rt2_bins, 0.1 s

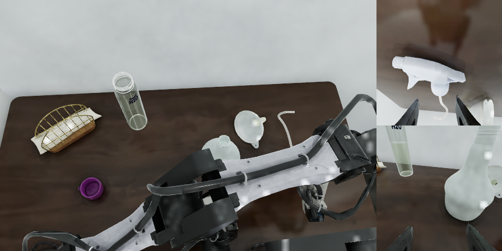R 142 -25 52, 96 18 -21, 19 -98 5, 65. L 223 -250 56, 31 -8 -95, -2 100 -9, 45. Camera 3 1 720, 43 2 -90, 1 -100 -1

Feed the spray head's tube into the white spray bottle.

0 128 128 128 128 128 128 71 128 128 128 128 128 128 127
